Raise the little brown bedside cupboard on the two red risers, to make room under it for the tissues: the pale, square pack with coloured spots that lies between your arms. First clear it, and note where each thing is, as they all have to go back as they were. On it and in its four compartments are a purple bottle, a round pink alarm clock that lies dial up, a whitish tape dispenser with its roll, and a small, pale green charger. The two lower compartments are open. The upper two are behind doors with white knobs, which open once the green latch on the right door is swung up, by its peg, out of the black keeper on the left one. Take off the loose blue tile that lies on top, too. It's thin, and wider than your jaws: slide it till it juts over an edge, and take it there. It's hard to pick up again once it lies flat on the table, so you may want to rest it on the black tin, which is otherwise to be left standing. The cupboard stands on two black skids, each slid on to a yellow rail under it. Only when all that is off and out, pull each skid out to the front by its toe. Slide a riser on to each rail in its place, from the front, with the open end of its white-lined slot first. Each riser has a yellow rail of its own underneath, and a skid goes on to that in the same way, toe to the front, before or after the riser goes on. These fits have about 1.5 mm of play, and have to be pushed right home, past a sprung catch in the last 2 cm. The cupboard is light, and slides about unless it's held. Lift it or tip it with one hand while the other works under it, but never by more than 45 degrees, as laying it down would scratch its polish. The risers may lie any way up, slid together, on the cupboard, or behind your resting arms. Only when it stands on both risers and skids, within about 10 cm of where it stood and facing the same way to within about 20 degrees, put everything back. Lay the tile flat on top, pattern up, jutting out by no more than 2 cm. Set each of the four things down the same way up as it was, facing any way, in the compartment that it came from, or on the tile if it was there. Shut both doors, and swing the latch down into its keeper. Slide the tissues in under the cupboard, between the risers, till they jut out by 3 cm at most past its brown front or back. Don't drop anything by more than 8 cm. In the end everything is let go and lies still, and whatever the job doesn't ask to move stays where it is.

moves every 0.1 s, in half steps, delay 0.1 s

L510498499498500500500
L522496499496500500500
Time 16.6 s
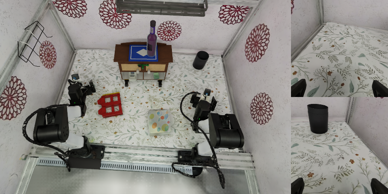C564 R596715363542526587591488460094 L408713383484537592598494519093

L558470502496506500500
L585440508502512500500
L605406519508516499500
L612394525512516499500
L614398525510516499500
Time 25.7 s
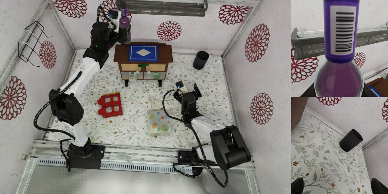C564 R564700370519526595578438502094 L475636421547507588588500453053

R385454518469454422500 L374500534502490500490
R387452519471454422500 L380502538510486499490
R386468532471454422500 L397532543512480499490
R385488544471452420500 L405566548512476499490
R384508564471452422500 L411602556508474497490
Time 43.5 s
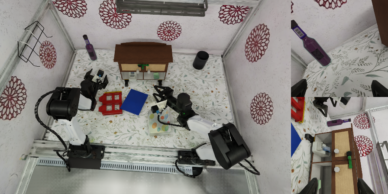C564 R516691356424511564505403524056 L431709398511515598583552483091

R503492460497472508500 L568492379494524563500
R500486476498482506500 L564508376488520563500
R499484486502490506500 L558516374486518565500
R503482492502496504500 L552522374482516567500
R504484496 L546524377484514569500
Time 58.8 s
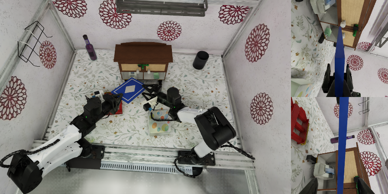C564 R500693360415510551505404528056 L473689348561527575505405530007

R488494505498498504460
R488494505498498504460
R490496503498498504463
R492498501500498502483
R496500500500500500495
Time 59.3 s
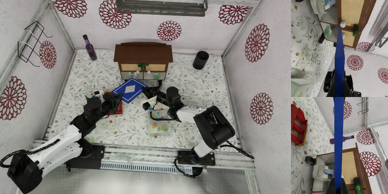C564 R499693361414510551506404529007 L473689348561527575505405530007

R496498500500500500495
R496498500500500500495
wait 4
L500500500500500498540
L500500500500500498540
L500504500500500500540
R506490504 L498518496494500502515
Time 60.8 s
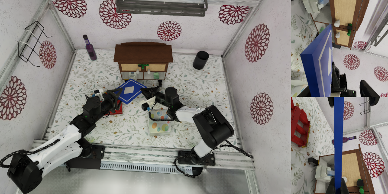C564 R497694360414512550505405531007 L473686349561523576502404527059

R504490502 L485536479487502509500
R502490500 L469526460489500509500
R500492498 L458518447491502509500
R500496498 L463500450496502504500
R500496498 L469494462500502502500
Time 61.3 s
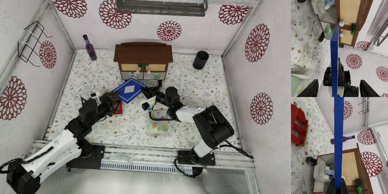C564 R498693361414510551506405529007 L469685343561525575503404529059

L483506479
L491516491494500504500
L496516496496500504500
L498510498
L498506500
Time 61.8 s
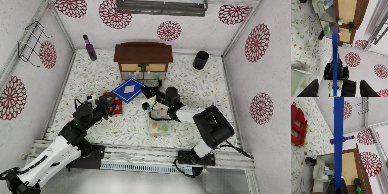C564 R498693361414510551506404529007 L466684339562525575503404529059

L498506500
L498506500
L498504500
hold
hold
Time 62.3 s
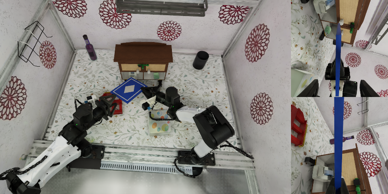C564 R498693361414509551506404529007 L466685339561525575503404529059

hold
hold
R516504501500504498495
R532504502502512498495
R574508501506524494495 L499500512509496511533
R608510501507534491495 L498498524518492523533
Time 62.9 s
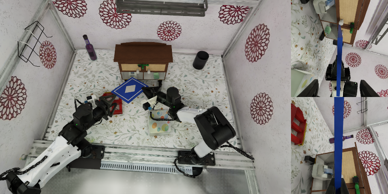C564 R500692360415509553507404528007 L466685339562525575504404529066

R634510501509542489495 L503504544527488544517
R642508503511546487495 L508504562536484560500
R642512499509544485495 L515502569543484569500
R640518499507544486495 L517488575547484571500
R640522497505544486495 L519474579551484571500
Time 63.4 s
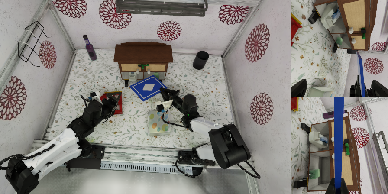C564 R527691359433507574510402519007 L468695346549537579536409520091

R638526497505542486495 L521468581553484571500
R640526497503544486495 L523472581553484571500
R642526497501544488495 L523474579553484573500
R638518497505542486495 L527470580553484571500
R634510499509540485495 L531470582553486569500
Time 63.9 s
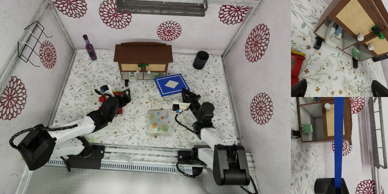C564 R558691359462505592509401509007 L473702359527539588577437504091

R619508518509536485495 L534482592552486567500
R609502535511532487495 L535494602552488565500
R591506570507526489495 L534520616548488565500
R583496599507522489495 L532536626544488563500
R576484621511520489495 L522538615535486550500
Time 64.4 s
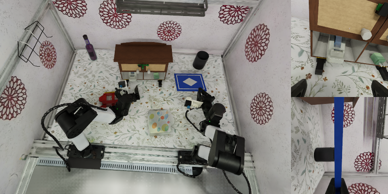C564 R582696365485506599506400507007 L480713377510527596598481495091

R577486627509522489495 L516536591526488534500
R575494627507522491495 L509504551519490517500
R574502625504524494495 L504486528514494505500
R574508625502524494495 L499480512512494499500
R574514625500524494495 L499484510508494497500
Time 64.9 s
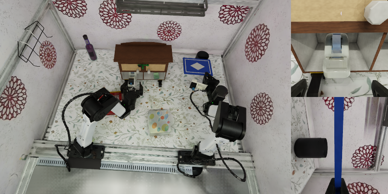C564 R594693388494502600503400503007 L483722390503519598600502497091

R574520625498524494495 L499488508506494498500
R572526626496522496495 L499492508504494498500
R559526604496518496495 L500496506504494498500
R546526583496514496495
R527528546494510498495 L500506500
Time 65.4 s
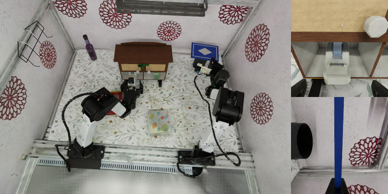C564 R607691414506497600500400497007 L483719391501515599600501499091

R516530525494506498495 L500504498
R509532511492506499495
R507530510494504498495
R507530510494504498495
R505528510494504498495
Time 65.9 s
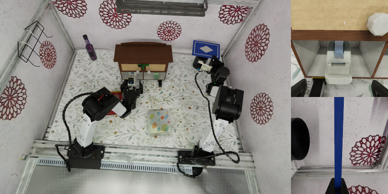C564 R610691418509497600500400497007 L482720391499515599600501501091

R505526508496504498495
R502516506
R498502504
R496494502
R496492502
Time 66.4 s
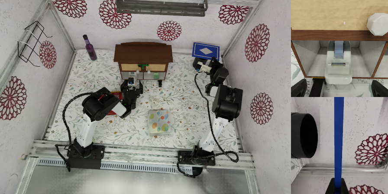C564 R611695419511500599499400500007 L482720391499515599600501501091

R496494500
R498494500
R498496500
R498496500
R498496500
R500496500
R500496500
R500496500
R500496500
hold
R500496500
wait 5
R500504502
R500510504
R503522512
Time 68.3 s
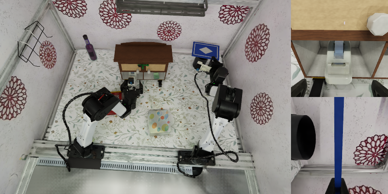C564 R611694420511498599499400499007 L482720391499515599600501501091

R503538518
R505552520
R503556518
R501552512
R501546508
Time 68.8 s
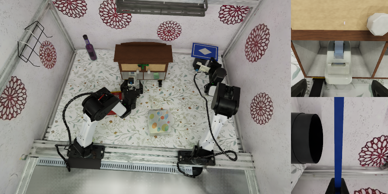C564 R612700422511499599499400499007 L482720391499515599600501501091

R498536502
R498532500
R498524500
R498520500
R498516500
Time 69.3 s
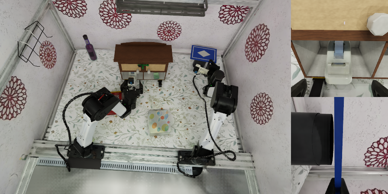C564 R612706423511498599499400498007 L482720391499515599600501500091

R498514500
R498512500498500500540
R498512500498500500540
R498518500496500502540
R498532498490500503528
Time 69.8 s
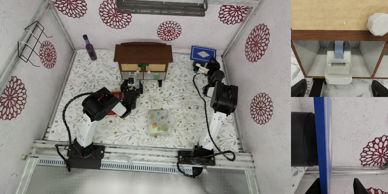C564 R612704424511494599498400495045 L482720391499515599600501500091

R498540498486500505521
R500538496486500505507
R500536496488500505500
R500532496490500503500
R500526496492500503500
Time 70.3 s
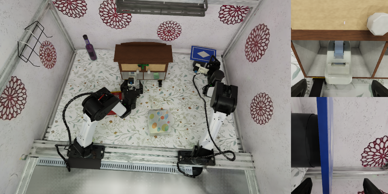C564 R611705424510496599498400496072 L482720391499515599600501500091

R500516496
R500504498
hold
R500494500
R500494500
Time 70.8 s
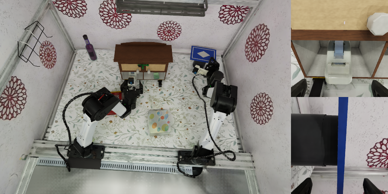C564 R611708423511499599499400499072 L482720391499515599600501500091

R500494500
R500494500
R500494500
R500494500
R500494500
R500496500
R500496500
R500496500
R500496500
R500496500
R500496500
R500496500
R502496500
hold
R500498496 L501500508
R500498494 L499502514
R499496484 L500502528
R498490476504500500500 L501504542
R498482464506500498500 L501504552
R497466458510500497500 L502514554
R498452440512500495500 L501526550498502502500
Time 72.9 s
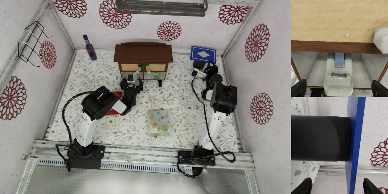C564 R610713419511502599500400502072 L482718396499514599600499501091

R497444428512500495500 L501528550
R502450434510500497500 L503524544
R507458447508500497500 L502520538
R506464474508500497500 L504516526
R505472486506500498500 L503518516
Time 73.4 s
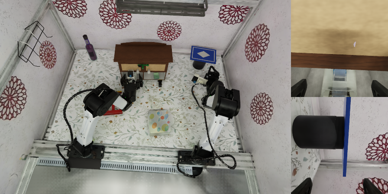C564 R609711407511502599500400502072 L482719404499514599600498501091

R504472496506500498500 L503520510
R504472498506500498500 L503518510
R506472498506500498500 L503518510
R506472498506500498500 L503518510
R506476498 L501516508
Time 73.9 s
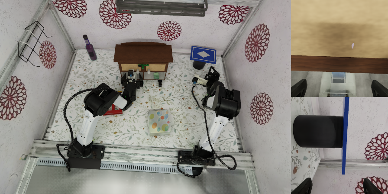C564 R608711406511501599500400501072 L482720404499514599600499501091

R504484498 L498508506
hold
L500496502
R500504500
hold
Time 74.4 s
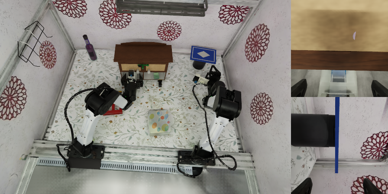C564 R609707406511499599499400499072 L482722405499515599600500500091

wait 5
L500500500500500500460
L500500500500500500460
L500500500500500500473
L500500500500500500489
L500500500500500500489
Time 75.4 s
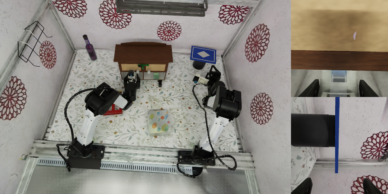C564 R609707406511499599499400499072 L482722405499515599600500501057

L500500500500500500490
L500498500
L500494500
L500488500
L500482500
L500480500
L500476498
L500476500
L500476500
L500478500
L500478500
L500478500
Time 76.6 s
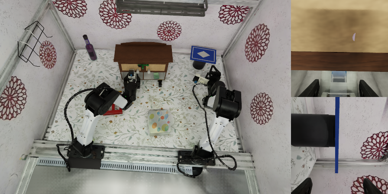C564 R609707406511499599499400499072 L482722405499515599600501500057

L500480500
L500482500
L500482500504498496490
L500484500506498496490
L500484500506498496490
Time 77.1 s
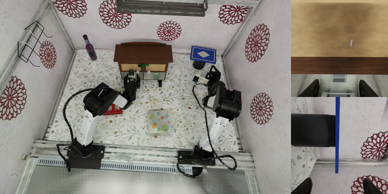C564 R609707406511499599499400499072 L482721405499517598600503500057

L502484500506500496490
L502484500506500496490
L502486500506500496490
L502486500506500496490
L502486500506500496490
L502486500506500496490
L500488502
L500492502
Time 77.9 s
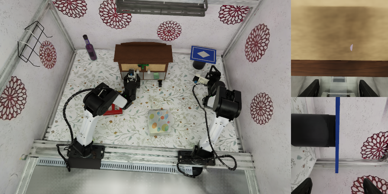C564 R609707406511499599499400499072 L482720405500516599600501500057

L500496500
hold
hold
hold
hold
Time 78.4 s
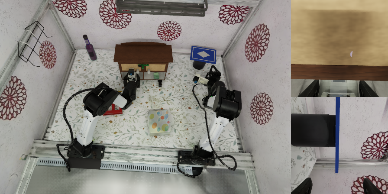C564 R609707406511499599499400499072 L482719405500515599600500500057

R496502498499502514500 L499502492
R492504495498504528500 L499502484
R473502486496506554500 L496496462500496498490
R454494477495508573500 L494490442502494496490
R432480474496508584500 L497488424504494496490
R426470475498510590500 L499490418504496496490
